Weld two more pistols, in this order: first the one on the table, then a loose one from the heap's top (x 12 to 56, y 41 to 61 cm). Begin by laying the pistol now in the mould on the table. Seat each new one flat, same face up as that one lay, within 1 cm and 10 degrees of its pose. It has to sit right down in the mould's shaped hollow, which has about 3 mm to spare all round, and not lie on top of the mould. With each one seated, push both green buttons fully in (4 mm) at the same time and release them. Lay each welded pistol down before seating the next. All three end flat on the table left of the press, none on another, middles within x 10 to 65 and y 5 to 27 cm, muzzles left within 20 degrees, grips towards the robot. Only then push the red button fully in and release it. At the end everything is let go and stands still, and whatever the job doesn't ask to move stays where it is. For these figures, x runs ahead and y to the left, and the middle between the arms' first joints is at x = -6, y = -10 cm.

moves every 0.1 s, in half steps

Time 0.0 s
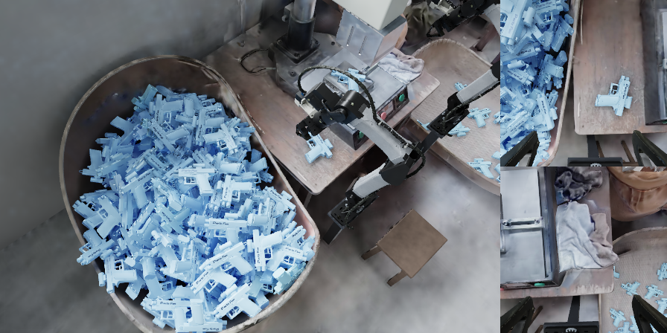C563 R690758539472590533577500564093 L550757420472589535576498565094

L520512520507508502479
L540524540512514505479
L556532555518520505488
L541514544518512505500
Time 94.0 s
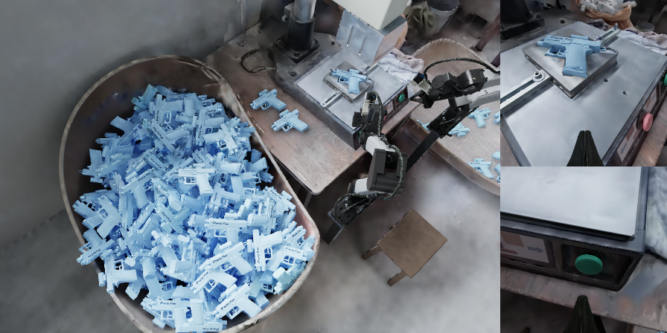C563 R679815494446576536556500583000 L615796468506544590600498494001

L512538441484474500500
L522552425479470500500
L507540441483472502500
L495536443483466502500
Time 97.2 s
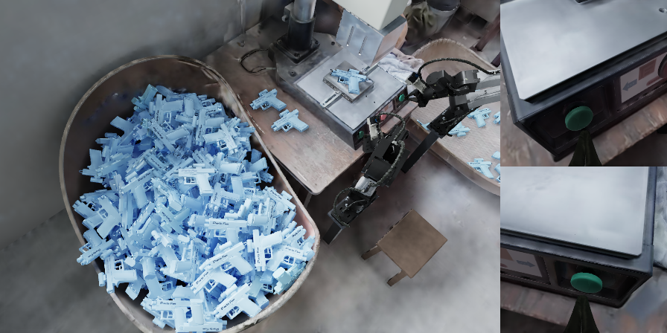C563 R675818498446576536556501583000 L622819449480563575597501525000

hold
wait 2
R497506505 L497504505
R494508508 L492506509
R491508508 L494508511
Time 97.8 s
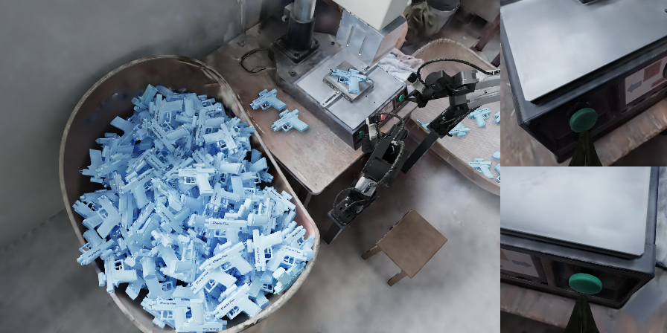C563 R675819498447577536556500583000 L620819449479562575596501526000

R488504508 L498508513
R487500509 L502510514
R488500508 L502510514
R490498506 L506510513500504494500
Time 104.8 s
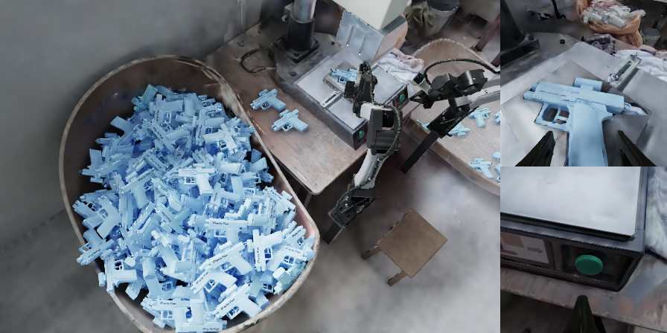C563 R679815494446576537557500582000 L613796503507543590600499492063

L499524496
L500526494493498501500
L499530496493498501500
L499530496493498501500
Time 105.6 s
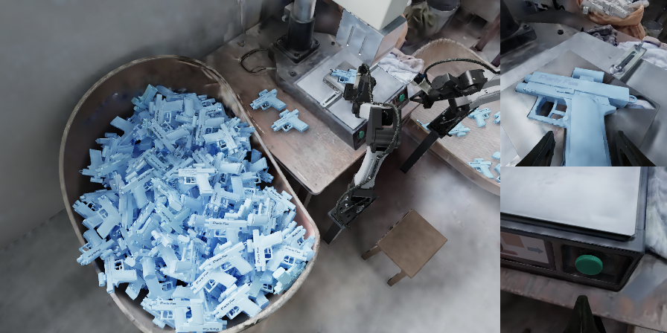C563 R679815494446576537557500582000 L614800504507546588600499492062

L498508494
L498508494
L499508493
L500508494
L500508494
L499508496
L499506496
L499504496
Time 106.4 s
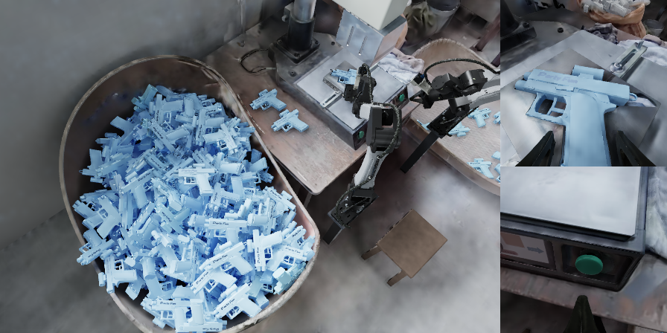C563 R679815494446576537557501582000 L614801503507547588600499493062

hold
hold
hold
hold
L500500500500500500460
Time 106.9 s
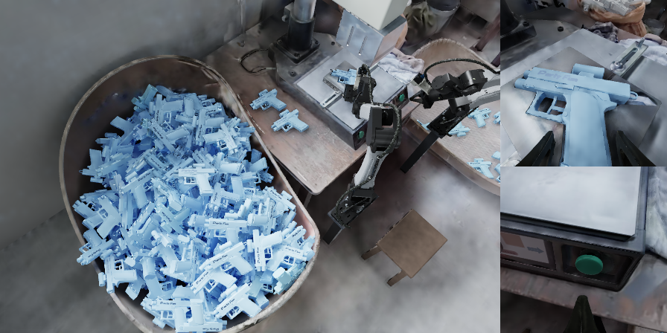C563 R679815494446576537557501582000 L613801503507547588600499493054

L500500500500500500460
L500500500500500500460
L500500500500500500462
L500500500500500500462
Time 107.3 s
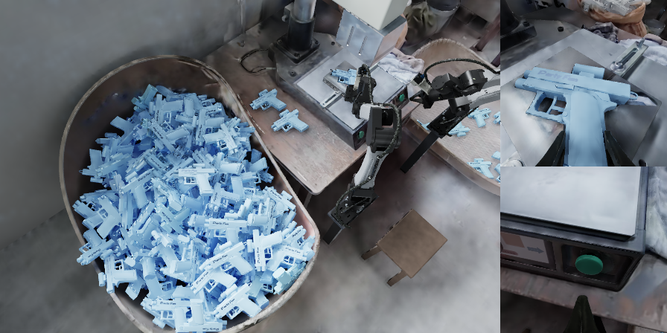C563 R679815494446576537557501582000 L613801503507547588600499493039

L500500500500500500462
L500484500503500500490
L500468500507500499490
L500454500510500499490
L500440500513500499490
L500442503513502499490
L500450503513502499490
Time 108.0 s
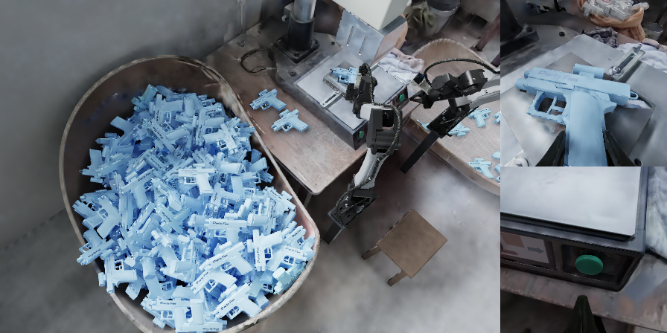C563 R679815494446576537557501582000 L613798502507545589600499493039

L500462503510502499490
L501470504508500501490
L501470504508500501490
L498470504508500501490
L501470504508502501490
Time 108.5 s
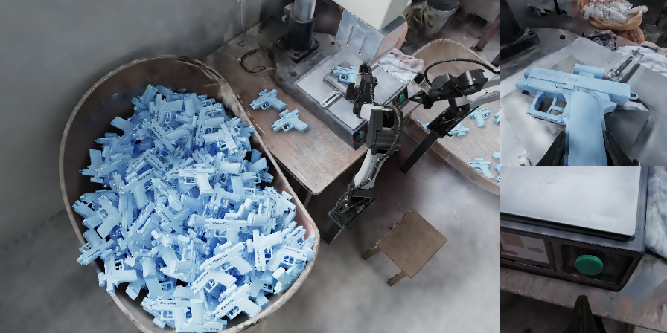C563 R679815494446576537557501582000 L613797502507544590600499493039

L501476504507502499490
L500484506
L500490506
L501492504
L504492505
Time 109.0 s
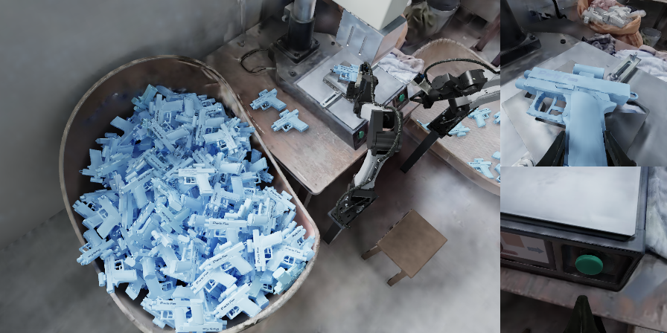C563 R679815494446576537557501582000 L614795503507543590600499493039

L504492505
L503494503
L500496503
L500496503
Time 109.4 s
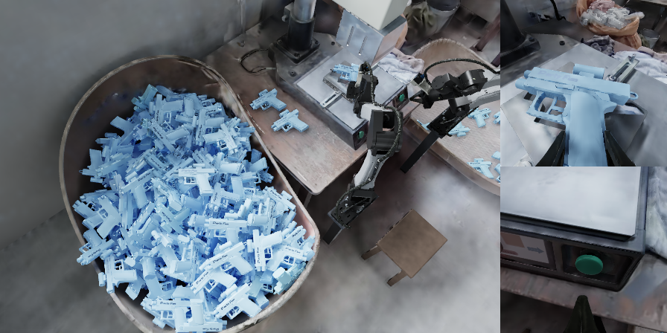C563 R679815494446576537557501582000 L614794503508542591600499492039

hold
hold
hold
hold
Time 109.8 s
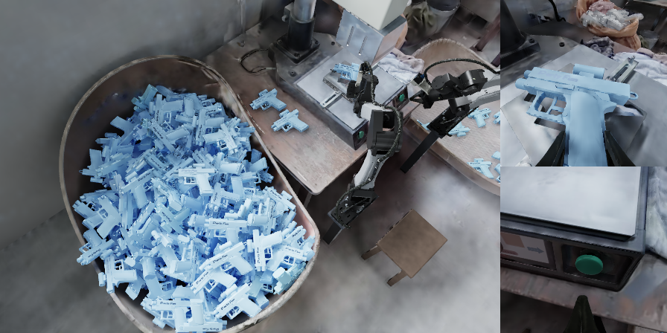C563 R679815494446576537557501582000 L614794503508541591600499492039

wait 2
L469500498498492501490
L439500494498486501490
L423500490498482501490
L407498488498478501490
L409500484498478501490
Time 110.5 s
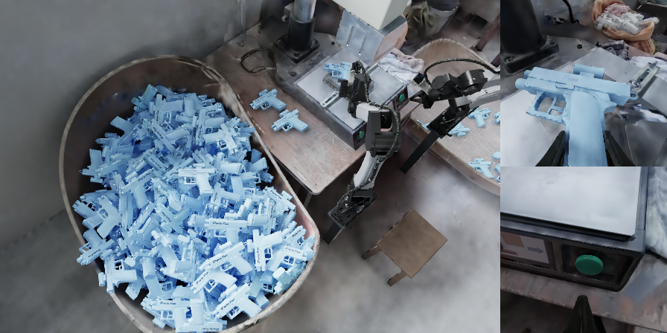C563 R679815494446576537557501582000 L603792503500540592600499501039

L418508482496480501490
L413512480494480500490
L411516480494478500490
L415516479494480500490
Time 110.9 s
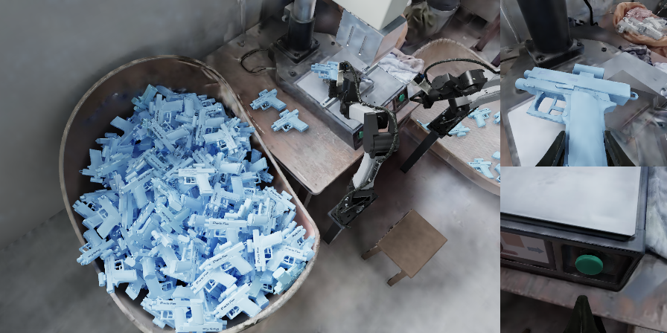C563 R679815494446576537557501582000 L589791502490539591599499511039

L415516473494478500490
L417516469494476500490
L421516468493476498490
L439518442493472498490
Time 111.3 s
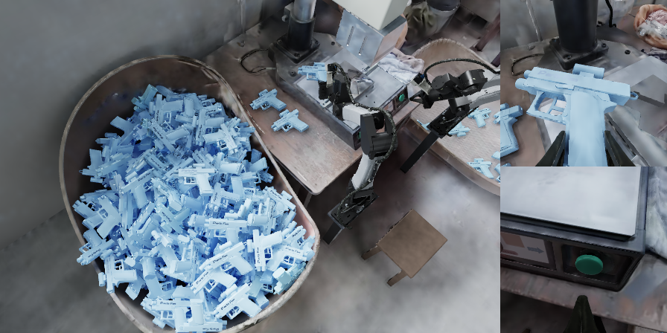C563 R679815494446576537557501582000 L577790500481539590598499521039

L455522418490466495490
L467524401490462495490
L478522399490460495490
L487528397489460494490
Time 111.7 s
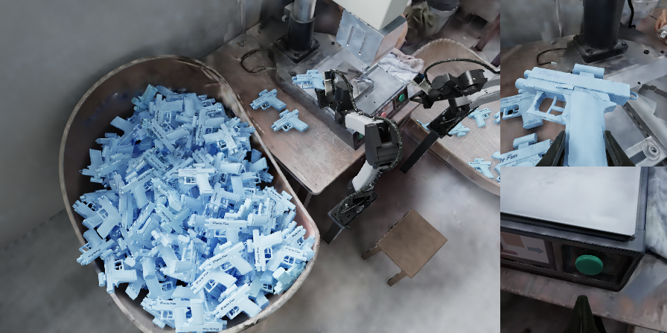C563 R679815494446576537557501582000 L572789488467539586593499536039

L496536392486460493490
L499538413486468493490
L497540412486468493490
L495542406486464493490
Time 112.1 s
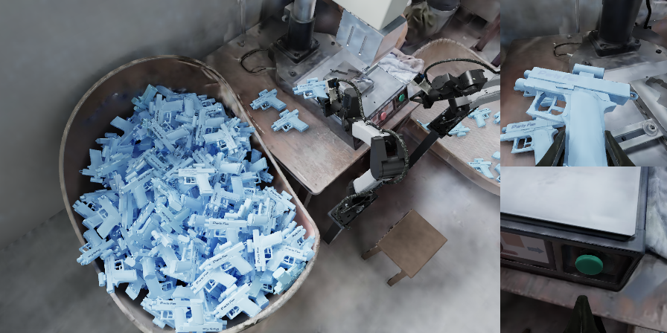C563 R679815494446576537557501582000 L574788476458540581588498547039

L500548391483462493490
L498542409485468495490
L495546406485466495490
L494554399482464495490
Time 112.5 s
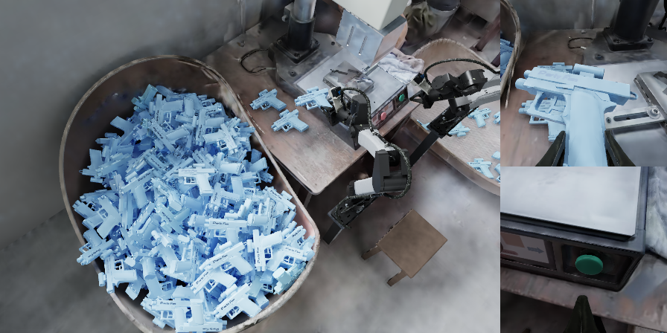C563 R679815494446576537557501582000 L576788465449541576582496557039

L501560385479460494490
L494552407482466497490
L489566409482466497490
L489584406480466499490
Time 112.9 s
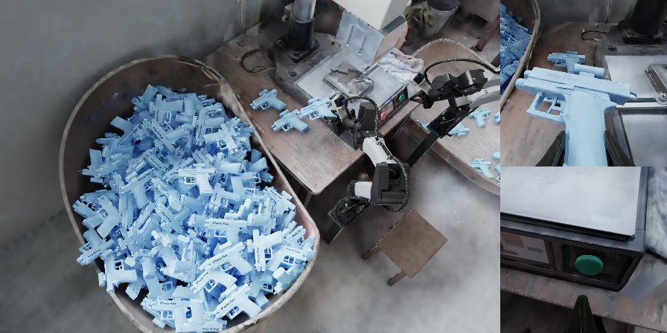C563 R679815494446576537557501582000 L578791454442544569575494566039

L493592397480466499490
L493598416484470500490
L486604432486474502490
L482604446487478503490
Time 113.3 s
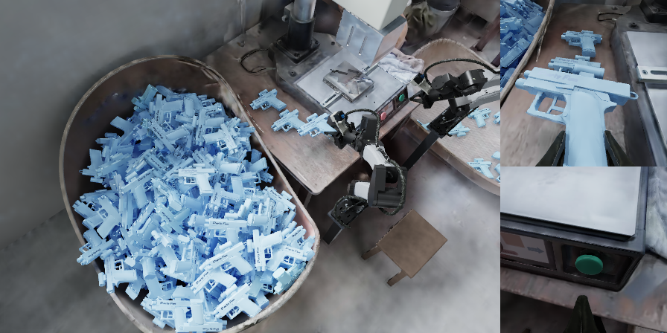C563 R679815494446576537557501582000 L579804445438549561569497573039

L484594463493482504490
L486576475498486504490
L487564482501488504490
L488552484501490504490
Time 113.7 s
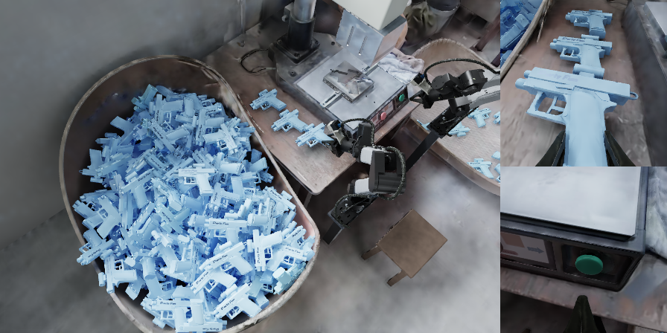C563 R679815494446576537557501582000 L578816443436551558567499575039

L488542484501490504490
L487530482500490506490
L487530479500490506490
L489530475497492505490
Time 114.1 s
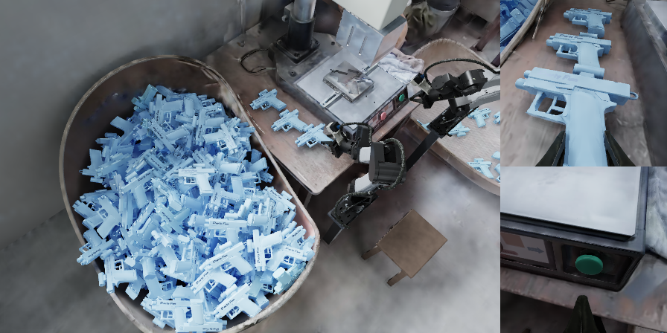C563 R679815494446576537557501582000 L578819444436549559566496575039

L488536471494492505490
L488536471492492507490
L488538471491492505490
L488536471491492505490
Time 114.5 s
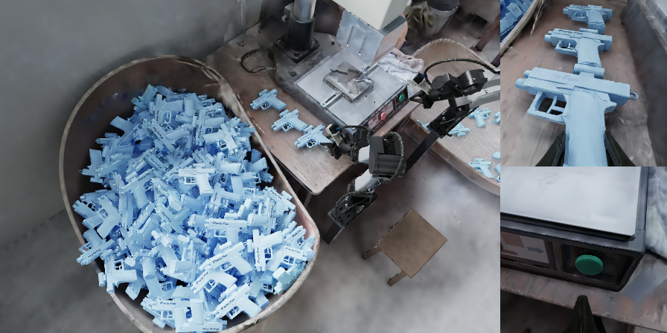C563 R679815494446576537557501582000 L578822445436549559566496575039

L486530469491492505490
L488524468491492505490
L488522468490492506490
L490522467490492506490
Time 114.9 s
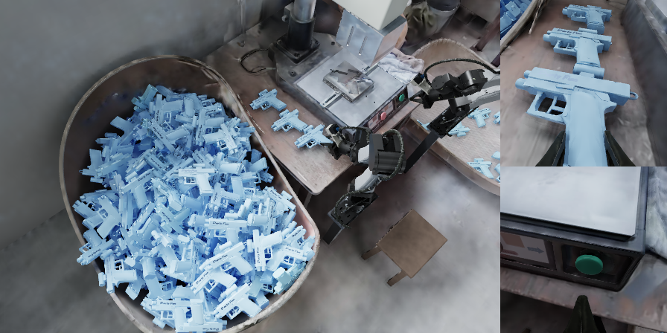C563 R679815494446576537557501582000 L579822445436548560566494575039

L488524465487492506490
L487524464487492506490
L488522468488492505490
L492516478491494505490
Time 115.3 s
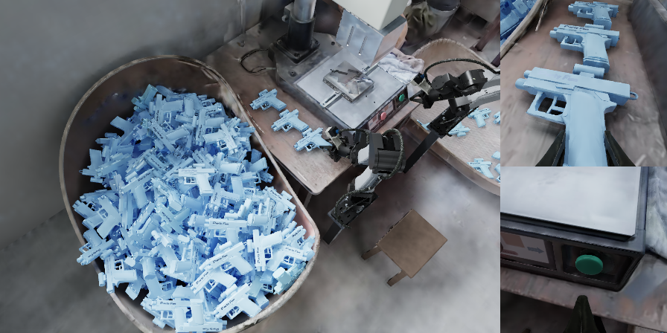C563 R679815494446576537557501582000 L577824442434548557564498576039

L494510487494496502490
L498504494
hold
hold
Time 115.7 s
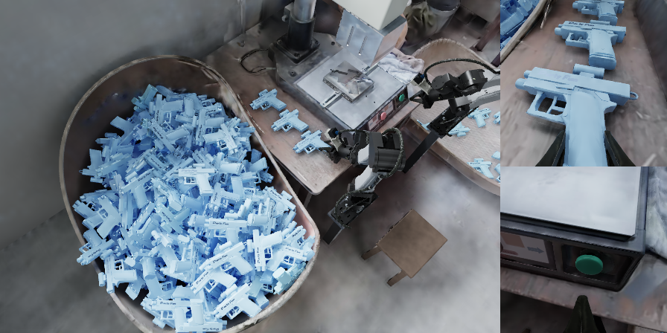C563 R679815494446576537557501582000 L577825441432549555563501577039

hold
hold
hold
R480496477501500502500 L501498502502500499524
R462494456504502505500 L501498502502500499524
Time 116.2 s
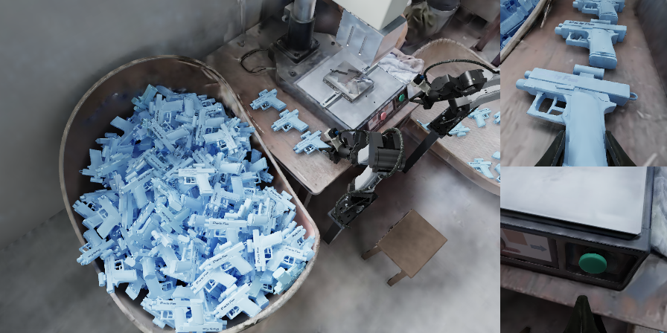C563 R678815491446577535554499584000 L577825440432549555563501577050

R459490459504506507500 L501498502502500499522
R450480467506516516500 L512474492
R444470469507522523500 L522450483
R449472472506518522500 L521448484
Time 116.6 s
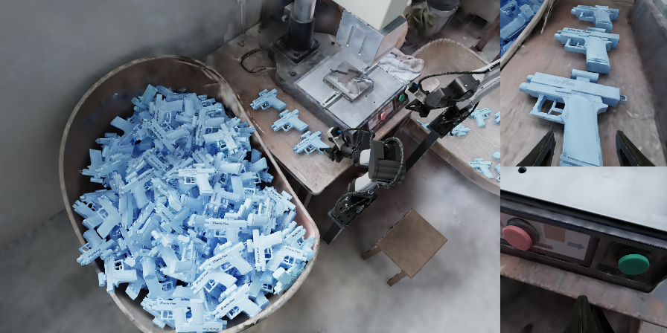C563 R671816482446576536551496586000 L579819441434547558564496576062

R445474468507520523500 L519450476493498501500
R444474466505520524500 L518462463484498503500
R450472470506516522500 L517470464484498503500
R445476468506516522500 L517456464487496503500
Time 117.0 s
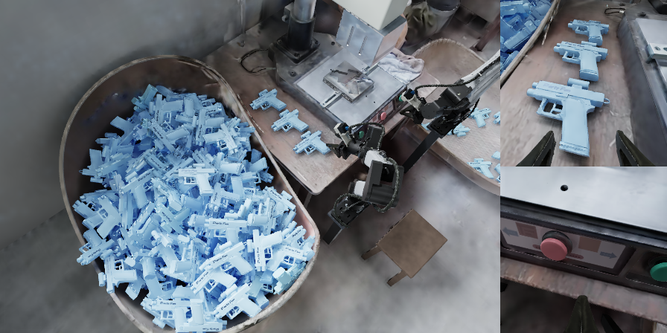C563 R663815475444573540555497584000 L584810439435546560565494576062

R451480471506516519500 L514458461484494503500
R454478471506514519500 L515460466486496505500
R457490487506512516500 L503476470488496505500
R464500505506510513500 L493498474488494505500
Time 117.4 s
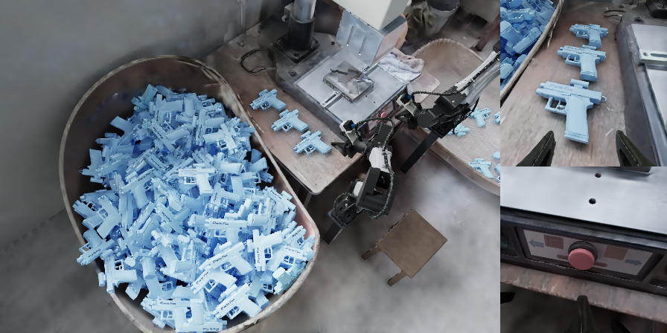C563 R656814469442569542557499582000 L587803436434548558565497576062

R466506513506508510500 L491506481490496504500
R474504512506506510500 L495502491494498502500
R478502517507506508500 L497498497
R484502522508506506500
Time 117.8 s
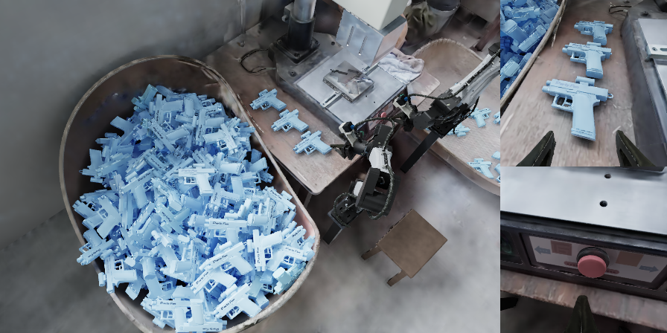C563 R653816468440568542558501581000 L586804434433549556564499577062

R488506526508506503500
R490508528508504503500 L500496500
R492512528508504501500 L501496502
R498516528508502501500
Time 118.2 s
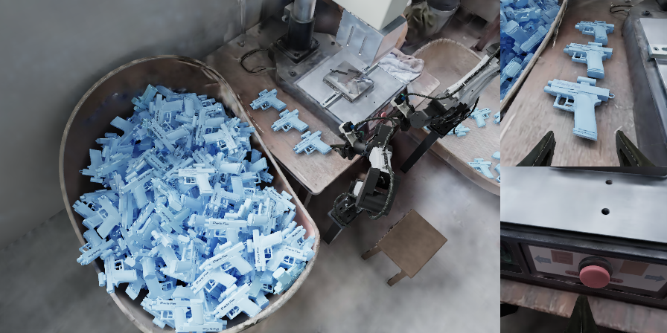C563 R650816469439566543559502580000 L586804434433549555564500577062

R503514524509502498500
R506512522509502498500
R506508519506502498500
R507508518506504498500
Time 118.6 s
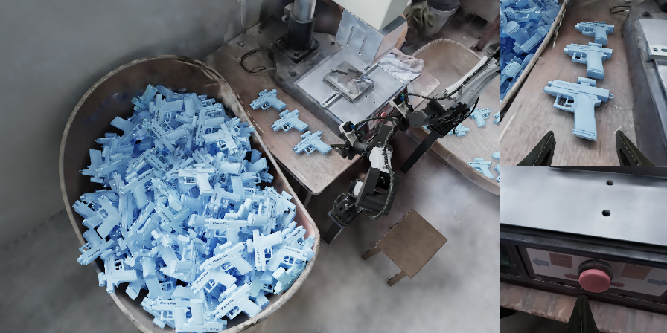C563 R649817470438566543559502581000 L586804434433549555564500577062

R510508518507504496500
R510508518507504496500
R510508518506504498500
R508504515506502498500
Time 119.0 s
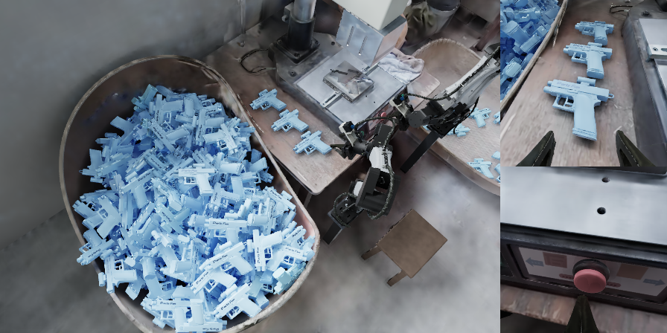C563 R650818471440566545560500580000 L586804434433549555564500577062

R505500509
R500496503
hold
hold
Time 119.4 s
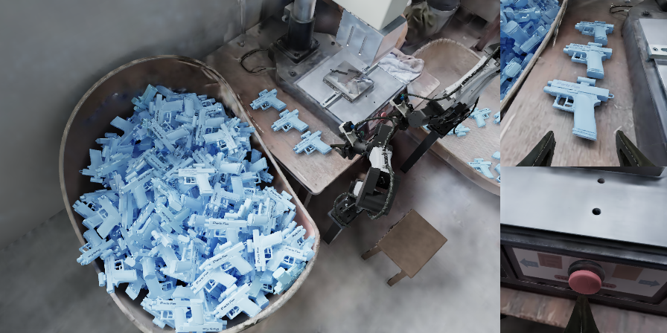C563 R650818472440565546560499580000 L586804434433549555564500577062

hold
hold
R495502504
R491506505
R488508508
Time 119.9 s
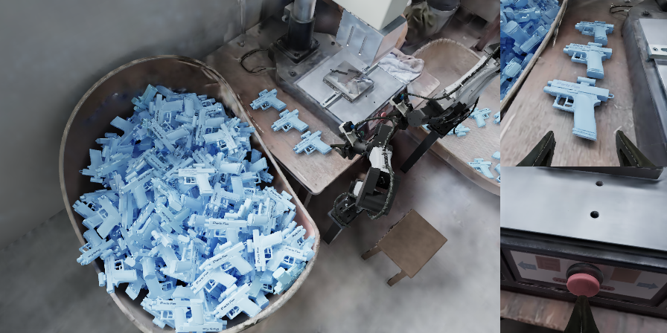C563 R650818473440565547560498580000 L586804434433549555564500577062

R488510505
R488512505
R489512502
R490512501
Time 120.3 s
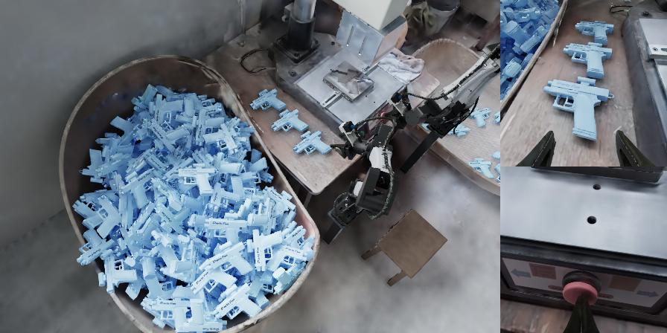C563 R649819475440564548561497579000 L586804434433549555564500577062

R492512497
R492512497
R492510497
R493510495494498500500
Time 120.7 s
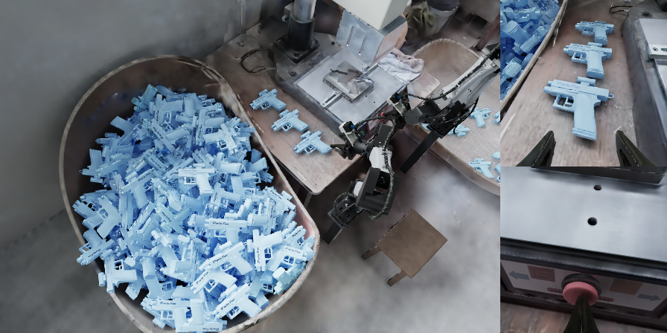C563 R648819475440564548560497580000 L586804434433549555564500577062

R495508494494498500500
R495508494493500501500
R495508494493500501500
R495508494493500501500
R495508494493500501500
R495508494493498501500
R510494478493500501500
R525478462493500501500
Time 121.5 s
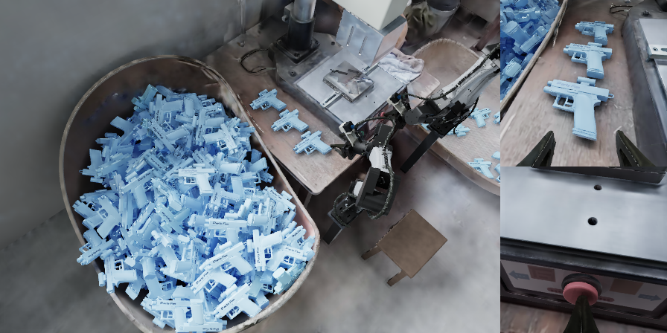C563 R649819475440565548560497580000 L586804434433549555564500577062

R537448452494500500540
R540416452496502501540
R539394463498506504540
R546392473501508502521
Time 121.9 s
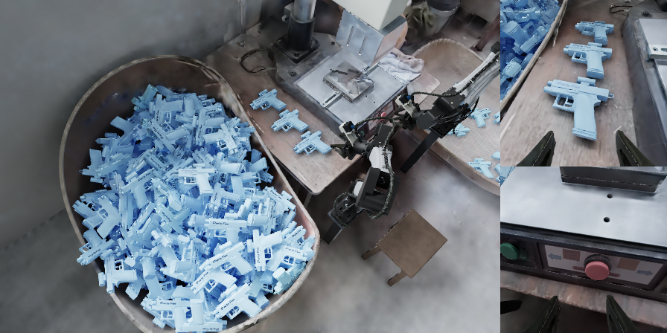C563 R652807465438565543558502581051 L586804434433549555564500577062

R543430492505508496514
R533462508506508495500
R526488517506506495500
R516492510
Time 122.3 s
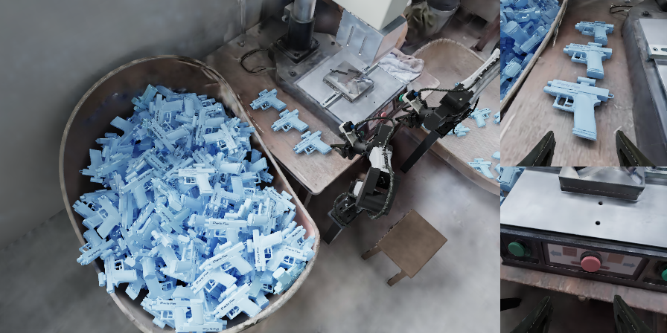C563 R656802464440566546560499580059 L586804434433549556564500577062

R508488503
R505488503
R503488500
R500490497
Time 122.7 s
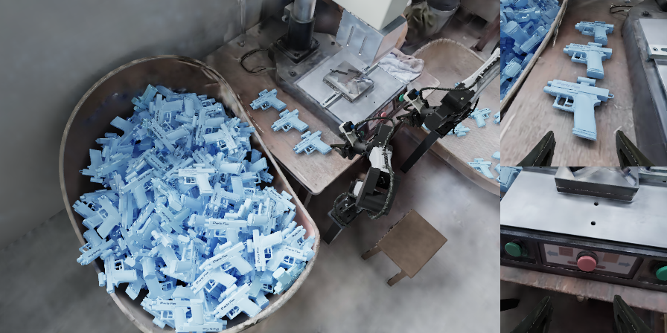C563 R657801465441565547560498580059 L586804434433549556564500577062

R499494496
R497496497
R496496498
hold
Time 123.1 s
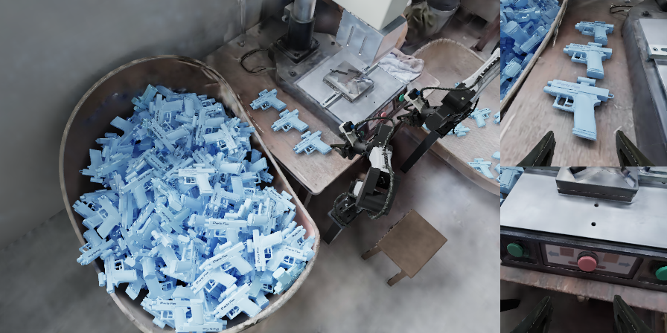C563 R657801465440565547560499580059 L586804434433549556564500577062

hold
hold
hold
hold
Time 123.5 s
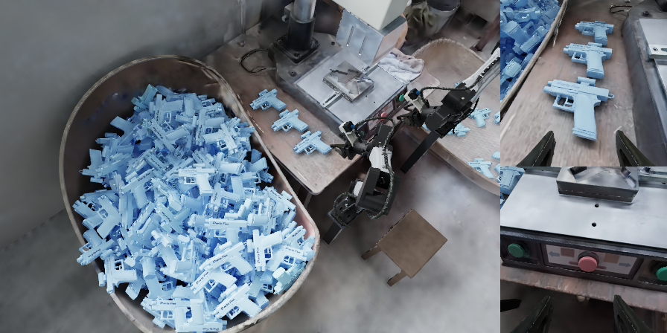C563 R657800465440565546560499580059 L586804434433549556564500577062

hold
hold
hold
hold
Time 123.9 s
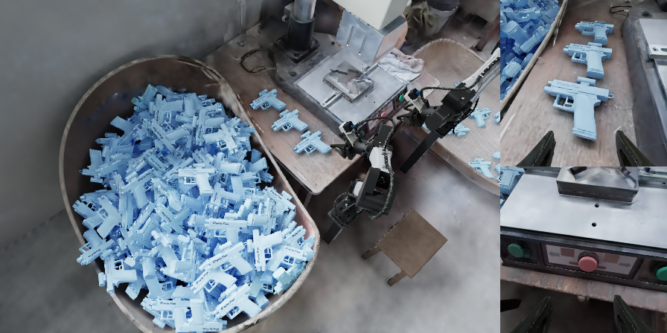C563 R657800465440565546560499580059 L586804434433549556564500577062

hold
hold
hold
hold
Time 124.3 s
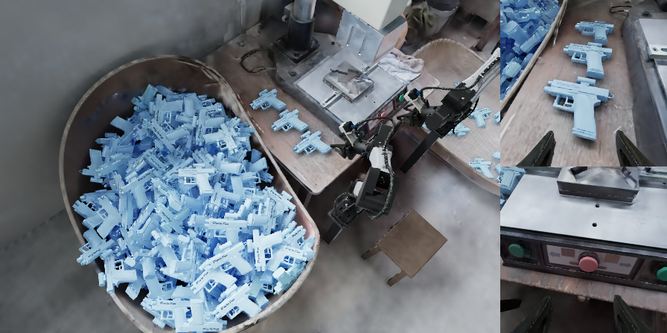C563 R657800465440565546560499580059 L586804434433549556564500577062

done
